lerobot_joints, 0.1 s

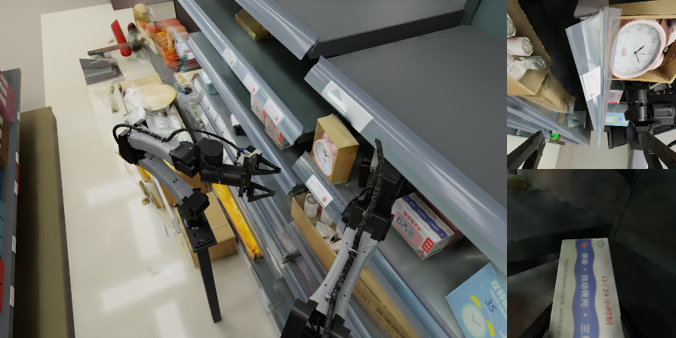R joints 33 102 103 -9 -10 -14, 449 16 238, 72 68 -13, 69 -69 21, 52. L joints -58 33 38 -13 -28 -94, 203 134 141, 86 -50 -12, 10 -6 99, 92. Camera -91 -382 823, 28 62 -73, 91 -41 0
{"right_j1.pos": 32.7, "right_j2.pos": 101.7, "right_j3.pos": 102.7, "right_j4.pos": -8.8, "right_j5.pos": -10.1, "right_j6.pos": -13.6, "right_grip.pos": 56, "left_j1.pos": -58.2, "left_j2.pos": 32.6, "left_j3.pos": 37.8, "left_j4.pos": -13.0, "left_j5.pos": -27.6, "left_j6.pos": -93.5, "left_grip.pos": 99}

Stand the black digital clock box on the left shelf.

{"right_j1.pos": 34.6, "right_j2.pos": 95.5, "right_j3.pos": 96.3, "right_j4.pos": -1.9, "right_j5.pos": -2.8, "right_j6.pos": -13.0, "right_grip.pos": 39, "left_j1.pos": -70.0, "left_j2.pos": 39.0, "left_j3.pos": 40.8, "left_j4.pos": -3.9, "left_j5.pos": -36.8, "left_j6.pos": -92.6, "left_grip.pos": 100}
